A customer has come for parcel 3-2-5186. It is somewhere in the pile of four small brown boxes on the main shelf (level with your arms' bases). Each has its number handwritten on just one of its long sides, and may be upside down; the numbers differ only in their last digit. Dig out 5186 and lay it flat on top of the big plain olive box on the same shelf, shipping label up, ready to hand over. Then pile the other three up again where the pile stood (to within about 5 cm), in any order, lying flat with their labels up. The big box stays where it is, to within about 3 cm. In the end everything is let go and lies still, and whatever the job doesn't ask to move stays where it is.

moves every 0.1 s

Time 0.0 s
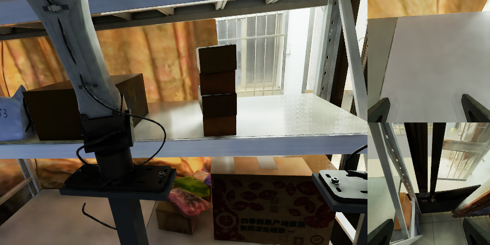C521 R663482374517554582598499480092 L471457408514555582598501482092

R494502491500498499500 L506496487500498499500
R487505482500496498500 L512491474499496498500
R483509472500494496500 L518489465499495496500
R481506467501493491500 L518483463502495494500
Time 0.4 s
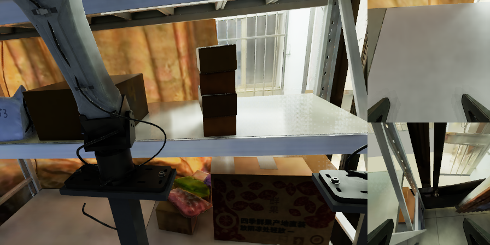C521 R661489367514558580598503481092 L478458401517559579598498480092

R481500470502492488500 L515484468502494493500
R477500473503492486500 L514487470501494492500
R474502475503492486500 L516489471500495491500
R472504475502493488500 L514489471500495490500
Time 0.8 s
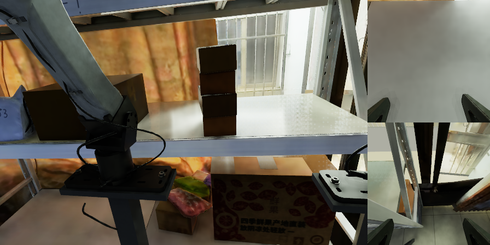C521 R655494356514558580599498484092 L487456390523560576597493476092

R469504481502494489500 L513488472501495488500
R465505486503496491500 L512488473501496486500
R464505490503497493500 L510489476501495486500
R463504494503499495500 L509493478500495487500
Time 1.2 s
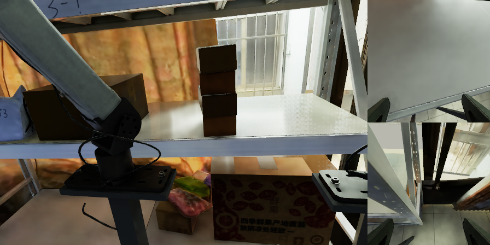C521 R644499350514558580599496486092 L495455379535559573593483468092

R462506499503499498500 L509497481499495487500
R460508501502500500500 L510500485498494487500
R461509503502501501500 L508504487498494487500
R461510505501502503500 L507508488498494487500
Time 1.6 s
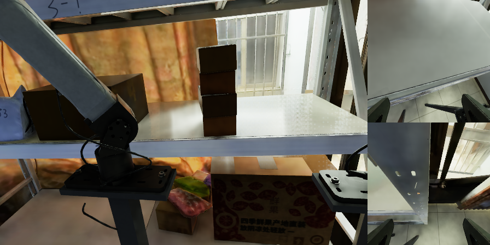C521 R631504349512558580599498486092 L502456370546558568589473463092

R460511505501502505500 L507509488498495487500
R471507504501502505500 L502505494499494489500
R472509505500503505500 L501513496500493490500
R468512506500503506500 L503523495500494492500
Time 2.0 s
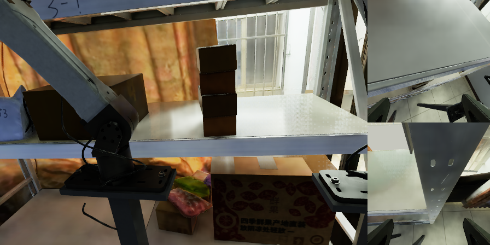C521 R620508351511559580599503484092 L505462365551556565586466461092

R462515508499503507500 L506528493500495492500
R464515509499503506500 L504531497502493493500
R468515510499503507500 L501533499503492494500
R470515510499504507500 L499535501504492495500
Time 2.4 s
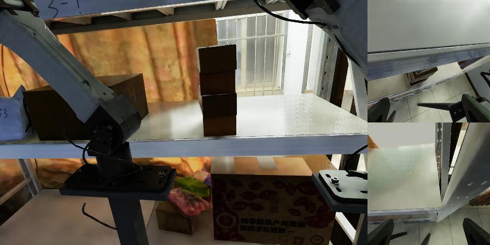C521 R608514354509560579599506485092 L508475362551555566586467461092

R481510507500504507500 L499521503503492495500
R483509507500505509500 L497522505504492496500
R485509509500504510500 L496527505505493498500
R480511511500504512500 L496536504506493500500
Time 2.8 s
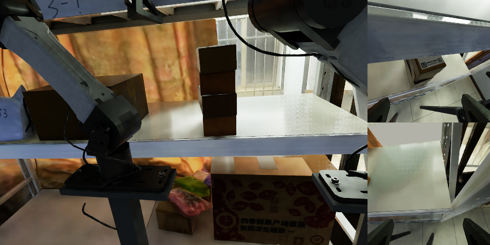C521 R602517357506561579599509485092 L507486362547554570588470463092

R486508507500505511500 L497523504505494498500
R487507507500506512500 L495523506505494498500
R487506509500506511500 L492527508505493499500
R483507511500505512500 L490536508505493501500
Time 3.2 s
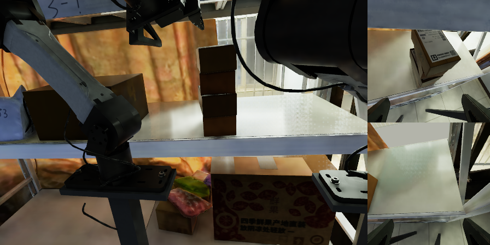C521 R597519360501560580598516487092 L505498363541553574591476466092

R488506507499507512500 L494523506504495499500
R489505507499508513500 L490521508504494500500
R488502510500507512500 L486524512504492501500
R485502513501506512500 L481531515505491504500
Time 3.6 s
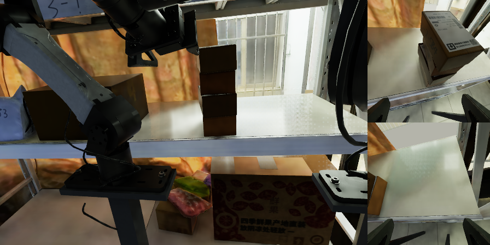C521 R591521364495560580596525488092 L502508365534553578594482471092

R491502508500507511500 L486521512504493502500
R489501508499508511500 L482517514503493504500
R487498511500506510500 L479515516502493505500
R484497512501505509500 L476517516502494508500
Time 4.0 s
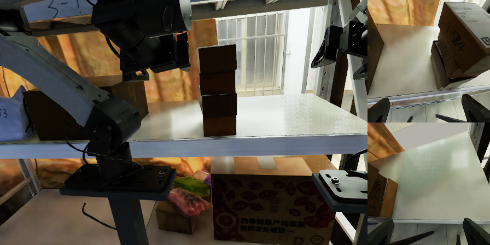C521 R584521368487559580594533491092 L496515369525553581597485480092

R490498509500507509500 L480515513502497510500
R492499506499506507500 L483511510501498510500
R493499505499504505500 L485506507501498508500
R493500504499502504500 L487503505501499507500
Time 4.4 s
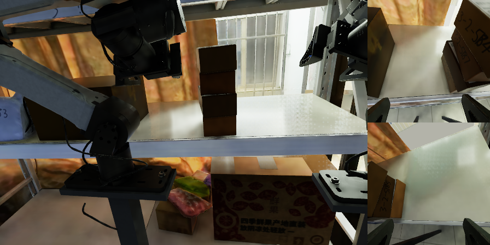C521 R579521370483559579591539491092 L491517372518553583598490484092

R494500504499502503500 L490502505501499505500
R494500504499501503500 L490502505501498504500
R495500504 L491503504501498504500
R495500504500501502500 L491503504500498504500
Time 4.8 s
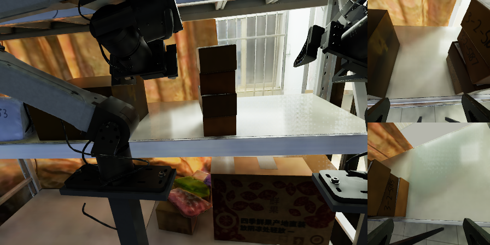C521 R576521370479559578591542492092 L488517374515553583599493487092

R495500503500500502500 L492502503
R498499503 L495502502500500503500
R500498502501500501500 L498503501500501504500
R500497502 L499503501500500503500
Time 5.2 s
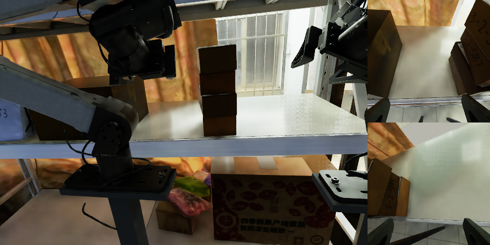C521 R575522370478560577590543492092 L487517374513554583599494488092

R500497502 L498503501
R500497502 L498503501
R500497502 L498503500
R500497502 L498503500
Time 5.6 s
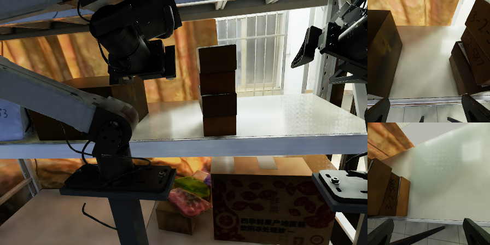C521 R575521371478560577590543492092 L487517374513554583599495488092

R500497502 L499502500
R500498501 L498502501
L498502501
L499502500
L499502500
L499502500
L499502501
L498502501
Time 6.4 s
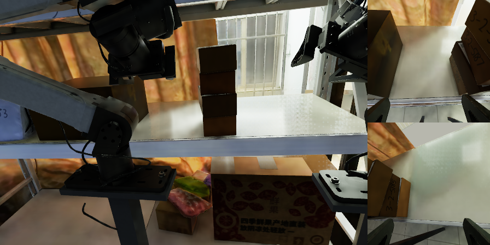C521 R575521371478559578590543493092 L487517374513554583599495488092

L499502500
L498502500
L498502500
L498502501
L499502501
L499502500
L499502500
L499502500
L498502501
L498502501
L499502500
L499502500
R500495503504504498500 L499502500
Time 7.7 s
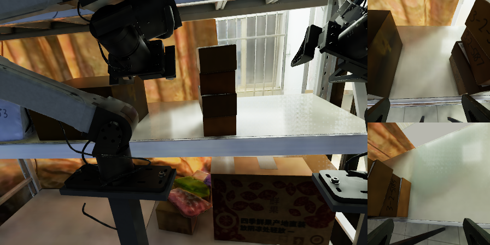C521 R575521371478558578590543493092 L487517374513554583599495488092

R500492506508508496500 L498502501
R494491508512509494500 L498502501
R491493508514511494500 L499502500
R487495507514512493500 L499502500
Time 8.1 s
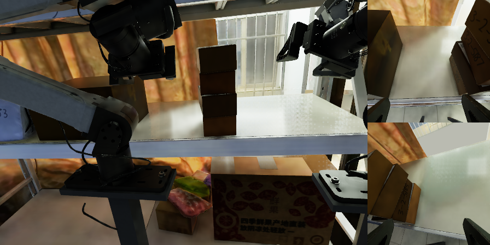C521 R566517373475546585592540505092 L487517374513554583599495488092

R486495506515513492500 L499502500
R487491504516515491500 L498502501
R488488503516516490500 L498502501
R496489503513516491500 L499502500
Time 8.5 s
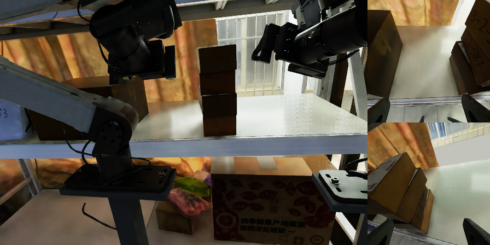C521 R553513373475532592593534513092 L487517374513554583599495488092

R491477501515516491500 L499502500
R479464499518514491500 L499502500
R473463497517513489500 L498502501
R478462498516515488500 L498502501
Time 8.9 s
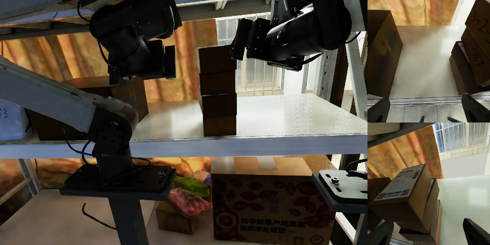C521 R541506372482518597595527513092 L487517374513554583599495488092

R484466498514515489500 L499502500
R481469497512515488500 L499502500
R478473496510514487500 L499502500
R479475496508513487500 L498502501
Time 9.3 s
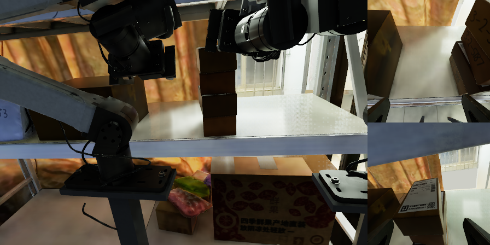C521 R531499371492506599598520507092 L487517374513554583599495488092

R482482497506511486500 L498502501
R484487497504509486500 L499502500
R486492497502506486500 L499502500
R491498500501504487500 L499502500
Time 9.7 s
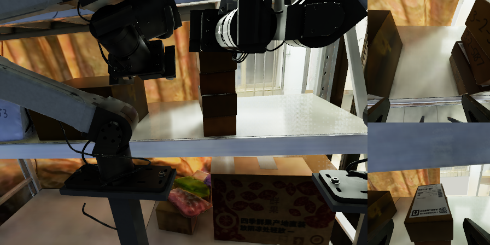C521 R526497371498502600599510502092 L487517374513554583599495488092

R495500502500503491500 L498502501
R497503503500503492500 L498502501
R498504504499502494500 L499502500
R499505505499502494500 L499502500
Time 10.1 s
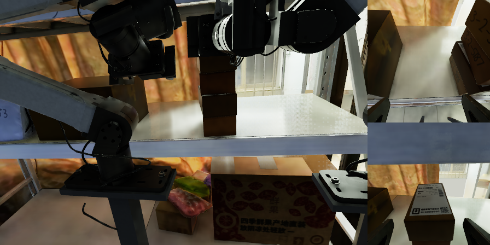C521 R525498372499502600600503501092 L487517374513554583599495488092

R499505505499502496500 L499502500
R498506505500501497500 L498502501
R497506503500500497500 L498502501
R497505502500500496500 L499502500
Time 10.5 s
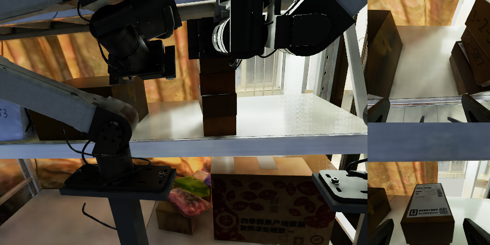C521 R525499373500502600600503500092 L487517374513554583599495488092

R498505501499500495500 L499502500
R498505500499500495500 L499502500
R498504500499500496500 L498502501
R498503500 L498502501
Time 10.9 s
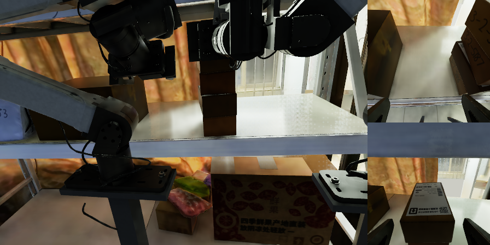C521 R525499373500502600600501500092 L487517374513554583599495488092

R498502500 L499502500
R498502500 L499502500
R498502500 L499502500
R498502500 L498502501
R498502500 L498502501
R498502500 L499502500
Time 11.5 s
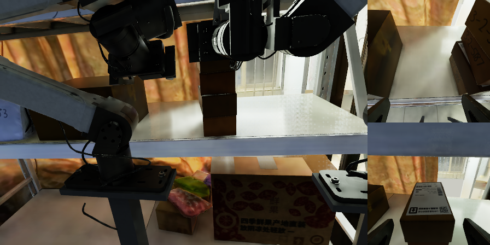C521 R525500373500502600600500500092 L487518374513554583599495488092

R498501500 L499502500
L499502500
L498502501
L498502501
L499502500
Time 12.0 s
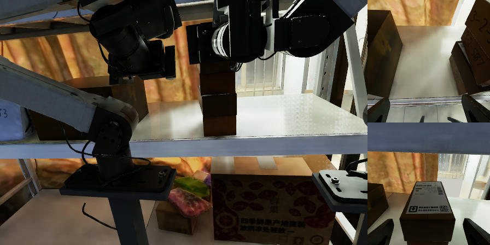C521 R525500373500503600600498500092 L487518374513554583599495488092

L499502500
R499498500 L499502500
R499498500 L498502501
R499498500 L498502501
R499498500 L499502500
R499497500 L499502500
R499497500 L499502500
R499497500 L498502501
R500498500 L498502501
R500498500 L499502500
L499502500
L499502500
R500496502501502502500 L498502501
R500493503501504504500 L498502501
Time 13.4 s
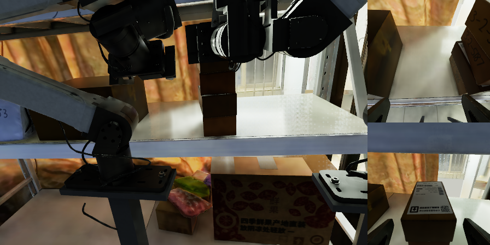C521 R524500373500502600600500500092 L487518374513554583599495488092

R500494504501505503500 L499502500
R502498505501504501500 L499502500
R504503505500503500500 L499502500
R505506505500502498500 L498502501
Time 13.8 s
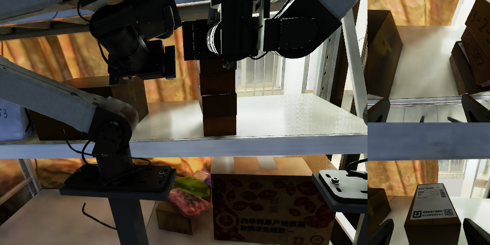C521 R524499375502502600600503498092 L487518374513554583599495488092

R504508505 L498502501
R503510506500500497500 L499502500
R503513505499500495500 L499502500
R503514506499499495500 L499502500
